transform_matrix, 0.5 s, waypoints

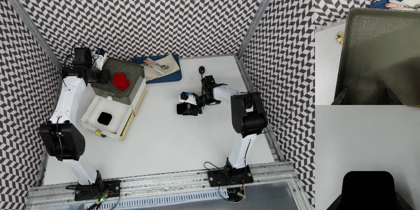R 354 -142 45, 4 74 -67, 100 -8 -3, 57. L 481 243 221, 58 -21 -79, -35 -94 -1, 43. Camera -116 29 942, 49 -3 -87, -9 -100 -2
right matrix: 0.080 0.996 0.037 0.354 0.663 -0.081 0.744 -0.142 0.744 -0.035 -0.667 0.045; gripper: 0.057
left matrix: 0.737 -0.353 0.576 0.481 -0.282 -0.936 -0.212 0.243 0.614 -0.006 -0.789 0.221; gripper: 0.043

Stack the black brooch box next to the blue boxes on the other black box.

right matrix: 0.156 0.977 0.149 0.312 0.651 -0.215 0.728 -0.049 0.743 -0.017 -0.669 0.129; gripper: 0.016
left matrix: 0.783 -0.353 0.512 0.476 -0.292 -0.936 -0.198 0.245 0.549 0.006 -0.836 0.194; gripper: 0.044
